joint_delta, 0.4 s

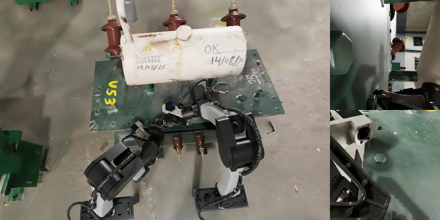R joints 7 114 62 -22 -62 -69, 344 -38 12, 2 89 -45, 100 -5 -6, 16. L joints -47 117 24 82 -23 -94, 332 -24 20, 91 -39 -17, 15 -8 99, 77. Camera 58 -22 803, 38 -2 -92, -10 -100 -1

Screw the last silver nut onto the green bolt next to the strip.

R536371281883646877484 L500498503520500499499
